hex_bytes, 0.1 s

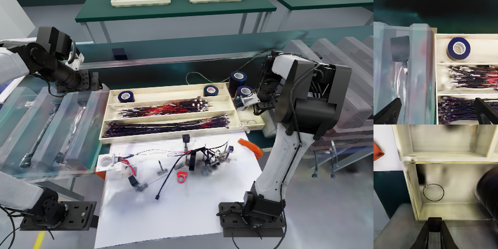R 309 535 459, 8 100 1, -11 0 99, 16. L -378 415 475, -5 85 52, 99 0 10, 94. Camera 626, 0 81 59, 100 0 0

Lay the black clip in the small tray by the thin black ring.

8018007FA800800800FF9800800800800800800000
